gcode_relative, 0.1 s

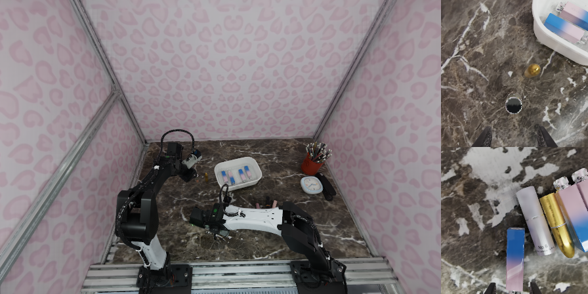R 180 80 56, 30 -4 -95, -38 -92 -8, 30. L 412 213 121, 35 -36 -86, -71 -70 0, 41. Camera -90 77 893, 66 -1 -75, -2 -100 -1

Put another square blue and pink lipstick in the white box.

T1 G91 G1 X0.0 Y0.9 Z1.0 A0.1 B0.1 C0.0 S30.8
T2 G91 G1 X0.0 Y0.0 Z0.0 A0.0 B0.0 C0.0 S40.8
